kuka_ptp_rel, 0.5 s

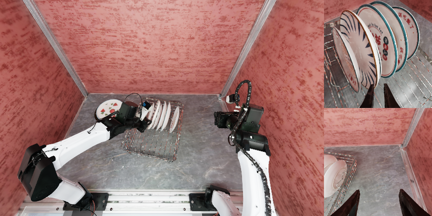R joints -16 61 65 -37 -13 -7, 326 -354 295, 85 -1 -53, -1 -100 0, 59. L joints -36 92 71 -19 10 0, 354 9 183, 49 -57 -66, -69 -72 11, 17. Camera -53 -61 799, 63 -1 -77, 0 -100 1

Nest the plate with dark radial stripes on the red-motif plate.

R: GRIP(59.9)
L: PTP_REL {A1 0.10, A2 0.18, A3 0.34, A4 -0.46, A5 0.29, A6 0.08}
L: GRIP(15.6)
